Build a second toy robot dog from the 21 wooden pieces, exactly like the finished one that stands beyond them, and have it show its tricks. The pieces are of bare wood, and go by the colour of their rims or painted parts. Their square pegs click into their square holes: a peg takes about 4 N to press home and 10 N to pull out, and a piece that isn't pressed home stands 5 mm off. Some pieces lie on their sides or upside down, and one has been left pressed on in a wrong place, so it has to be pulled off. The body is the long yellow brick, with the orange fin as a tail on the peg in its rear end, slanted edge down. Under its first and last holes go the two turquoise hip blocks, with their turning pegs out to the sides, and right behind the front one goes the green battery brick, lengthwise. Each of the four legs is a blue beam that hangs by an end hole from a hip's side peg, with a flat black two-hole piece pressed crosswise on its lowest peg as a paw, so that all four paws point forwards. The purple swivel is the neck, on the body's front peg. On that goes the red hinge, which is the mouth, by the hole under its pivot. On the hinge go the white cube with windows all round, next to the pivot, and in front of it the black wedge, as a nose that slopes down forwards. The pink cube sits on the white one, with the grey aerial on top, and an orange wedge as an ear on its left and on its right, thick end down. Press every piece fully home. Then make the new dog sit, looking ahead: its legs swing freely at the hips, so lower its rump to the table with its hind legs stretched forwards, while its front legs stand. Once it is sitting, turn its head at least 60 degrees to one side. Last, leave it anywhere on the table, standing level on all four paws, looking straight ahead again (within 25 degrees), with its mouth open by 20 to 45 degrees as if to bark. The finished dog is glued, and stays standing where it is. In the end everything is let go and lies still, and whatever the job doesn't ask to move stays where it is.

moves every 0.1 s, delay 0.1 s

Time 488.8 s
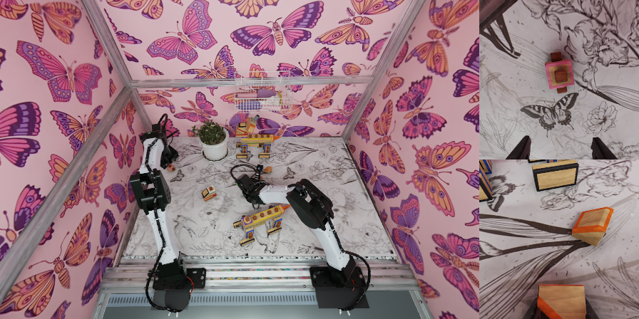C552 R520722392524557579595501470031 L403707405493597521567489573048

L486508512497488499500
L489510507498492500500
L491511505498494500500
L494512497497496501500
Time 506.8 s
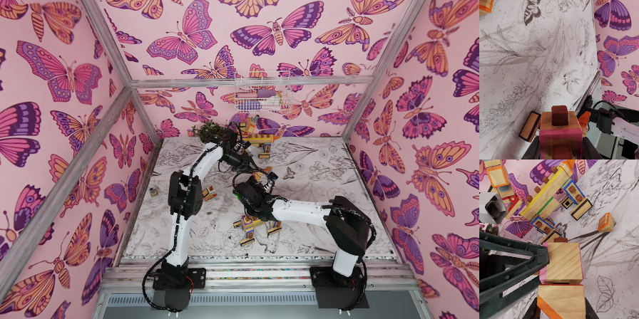C552 R513688369506541591569564466031 L515688380582555483548418469031

R498499499
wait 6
R509497506501504500490 L500501491495500501490
R519494513503508499490 L499503481491502502490
R529491518505512498490 L498503473486502503490
R538487523506516498490 L498504465481503504490
R536488521506515498490 L497504466482503504490
R535488521506515498490 L496504467482502504490
R535488520504517499490 L495504467482502504490
R536489520503519499490 L495504467482502504490
R535487520507519498490 L495503468482502504490
R535486520512517496490 L495503468482503504490
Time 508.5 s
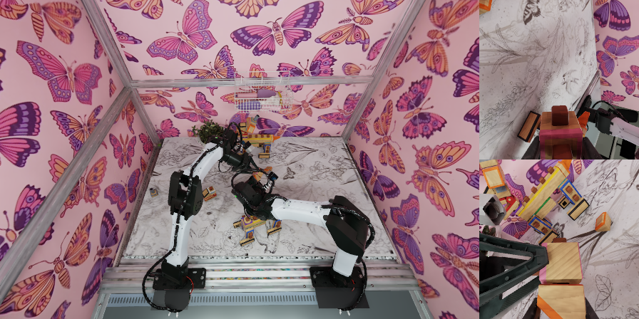C552 R513688369508543590568564464031 L515688380582554482548418470031

R534486521513512496490 L495503468483503504490
R534486523512507496490 L495502468483503504490
R534486522506508498490 L495503468482502504490
R534486521500510500490 L495502467481502504490
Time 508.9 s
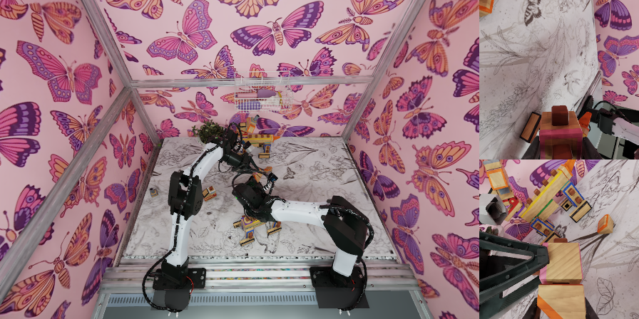C552 R513688369507539592569565467031 L515689380582555483548418468031

R534486521501513500490 L495502467480502504490
R534485520504514499490 L495501467481502504490
R534486520505514498490 L495502467482502504490
R534486520506514498490 L495502467482502504490
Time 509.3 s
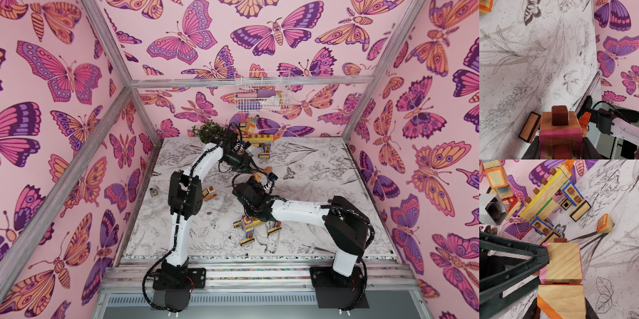C552 R513688369507540591569564466031 L515689380582554483548418469031

R514492506502505500490 L496500485492501502490
R493498492499497501490 L497497504503500500490
R494498493 L497497503
R497498495 L499497502
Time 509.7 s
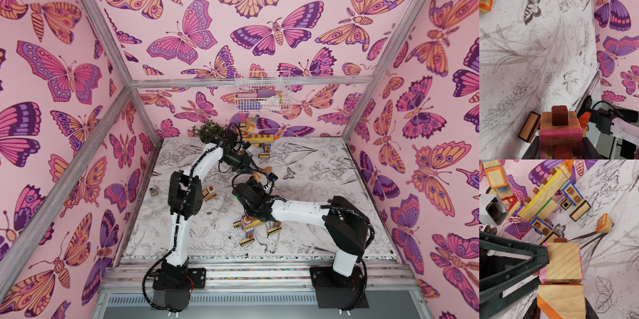C552 R513688369507540591569564466031 L515689380582554482548418470031

R498497497 L500497502
R498497498 L500496503
R498497498 L500496503
R498497498 L500496503
R498497498 L500496503
R499497499 L500496503
R499497499 L500496503
R499497499 L501496503
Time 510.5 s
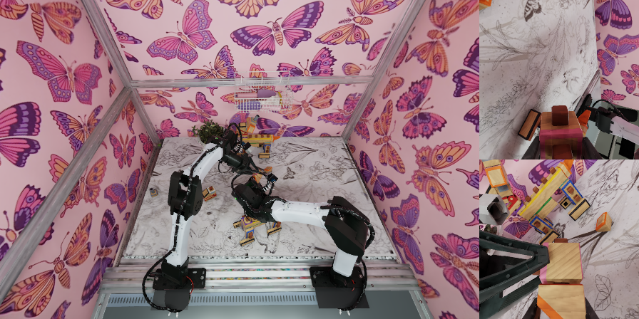C552 R513689368507540591569564466031 L515689379582555482548418470031

R499498499 L500497503
R498499499 L500498504
L500499504
L500499504
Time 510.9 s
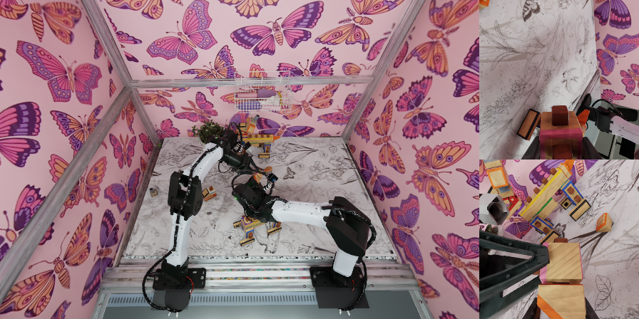C552 R513688368507540591569564466031 L515688379582555482548418470031

L500500504
L500500504
L500500504
L500500504
L500500504
L500500504
L500500504
R511497508501505499490 L499501491495501501490
R524493515503510498490 L498503478489502502490
R535490521505515498490 L498504466482502504490
R547488527507519495490 L496506453475503505490
R545488525507519495490 L496506454475503505490
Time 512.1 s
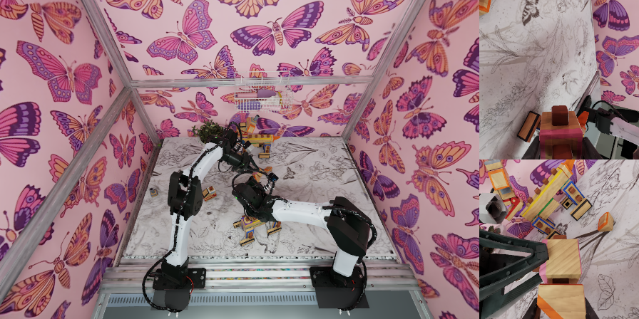C552 R513687368506540591567566466031 L515687380582554483548418469031

R544489524507518494490 L494507456475503505490
R544490523505520495490 L494507456475503506490
R544490522503523496490 L494507456475503506490
R544489522507522494490 L494507456475503506490
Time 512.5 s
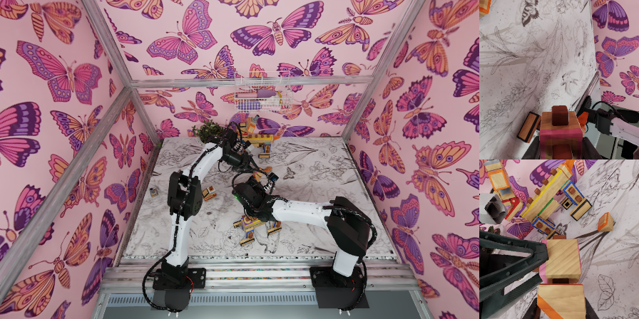C552 R513687368507541591567565465031 L515687380583554483547418469031

R543489522513521493490 L494509456476503506490
R542492524514516493490 L493511457476503506490
R541492525513512494490 L493511456476503507490
R541492525507513496490 L493510456475504506490
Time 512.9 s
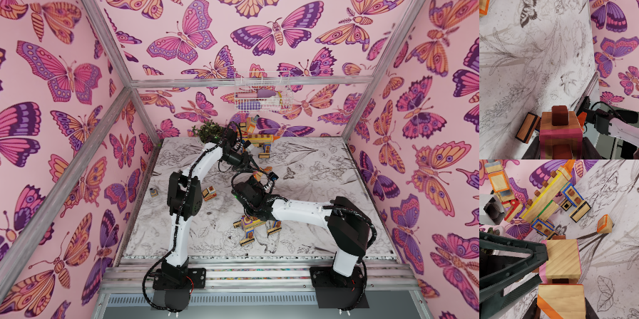C552 R513686369507540591568565466031 L515687380583554484547418469031

R542492524501515498490 L494509455475504506490
R542491523503518497490 L494509455475504506490
R542491522506520495490 L494509455475504506490
R542491521508520495490 L494509454474504506490
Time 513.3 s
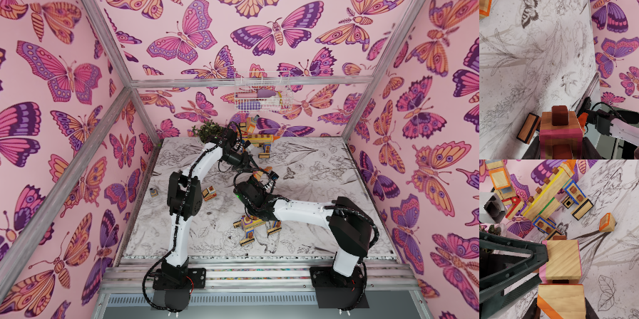C552 R514687369505541591568565467031 L515687380583554484548418468031

R542491521508520495490 L494509454474504506490
R518498505504510496490 L495507477487502503490
R493505488499500498490 L497504499500500501490
R494505490 L498505498
R498505494 L500504497
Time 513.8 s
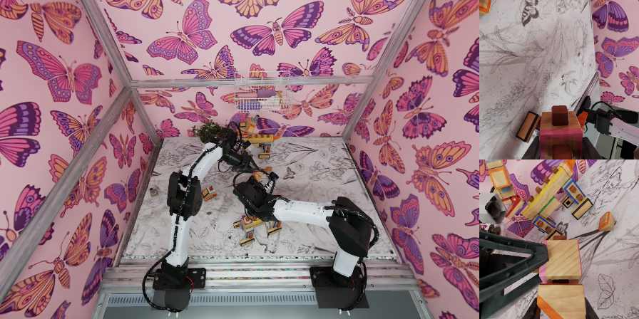C552 R513687368505541591568565466031 L515687380582554484548418469031

R504504500500503497490 L499505492497502501490
R512504508501505496490 L498507488494502502490
R514503509501506495490 L498507486493502503490
R514503509501505495490 L498508486493502503490
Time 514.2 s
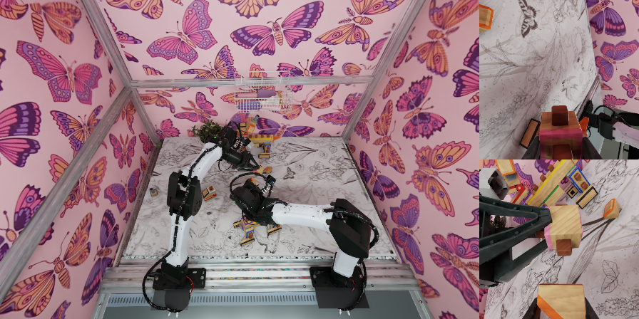C552 R509687364500542591567567468031 L515686383584553487547419465031

R512503508501505495490 L498508486493502503490
R511503507501504495490 L499507488495502502490
R507503504501503496490 L499506490496502502490
R503503501501502496490 L500505493497501501490
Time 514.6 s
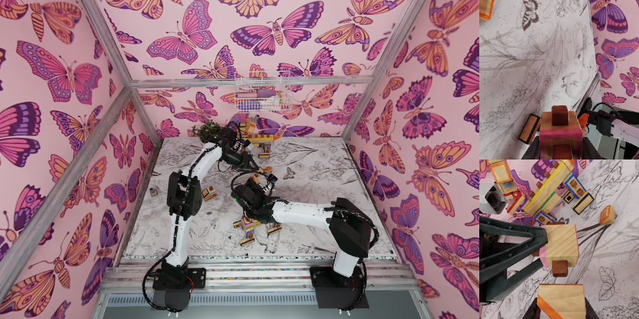C552 R512687366504542591567566466031 L514686381583554485548418467031

R501504500500501497490 L500505496
R500502500 L500504498
L500502499
hold
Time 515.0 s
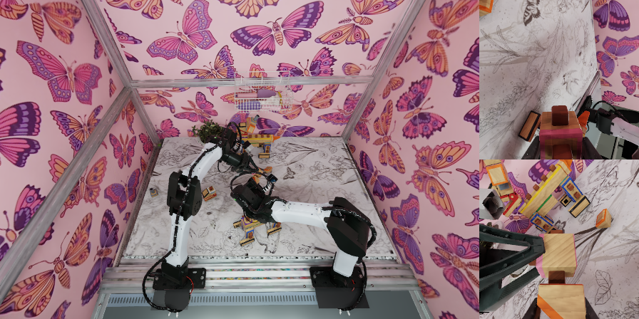C552 R513688367506542591568564465031 L514687380582555484548418469031

hold
hold
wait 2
R497499495501499500490
R494500489501498500490
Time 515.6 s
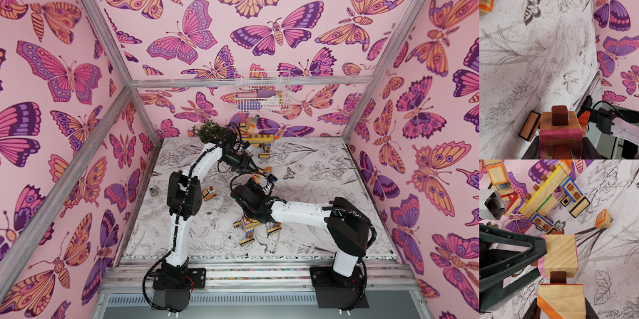C552 R512688367507542591569564465031 L514688380582555483548418469031

R495500490
R496501492
R499502496
R500502497
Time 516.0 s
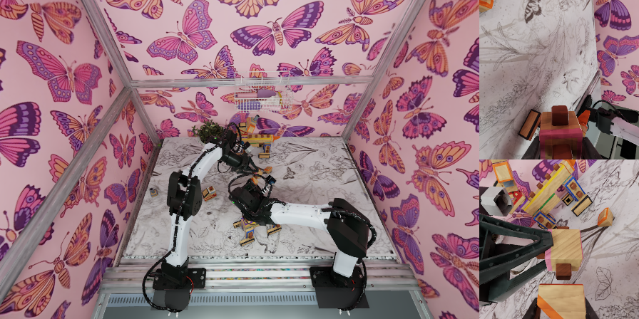C552 R511687365506541591569564467031 L514688379582555483548418470031

R500503497
R500503497
R500503497
R500503497
R500502497
R500501498
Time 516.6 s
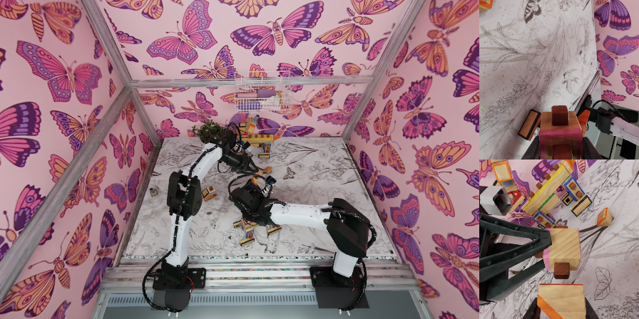C552 R511688364506541591570564467031 L514688379582555483548418470031

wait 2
R499498500
R499498500
R499498500
R499498500
R500498500
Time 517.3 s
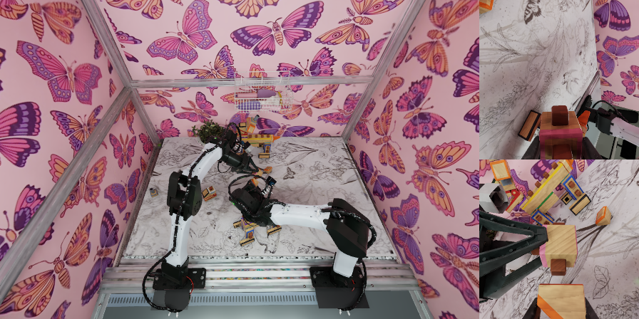C552 R511688364506541591570564467031 L514688379582554483548418469031

hold
hold
hold
hold
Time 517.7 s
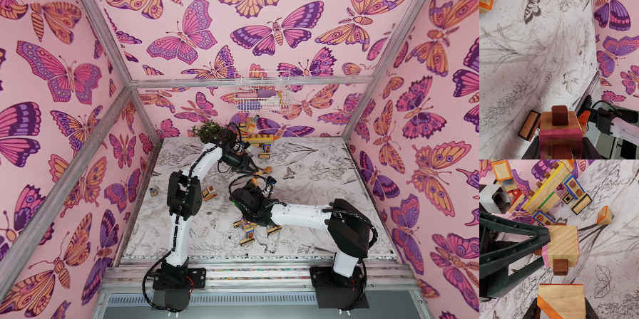C552 R511688364505541591569565467031 L514688379582554483548418469031

hold
R501501504
R502501508499501500490
R502502509
R501502509
R500501507
R498500505
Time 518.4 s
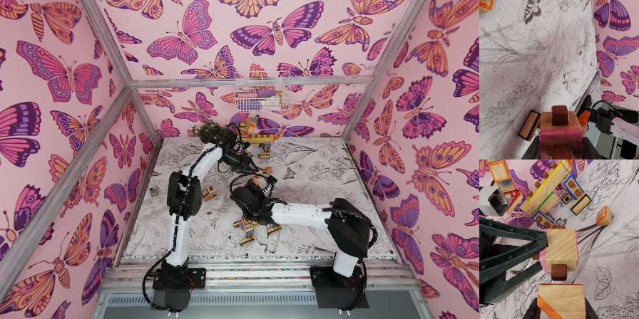C552 R512688365505542591568565466031 L514688379582554483548418469031

R498500504
R498500504
R498500504
R498500504
R497500504
R497500503
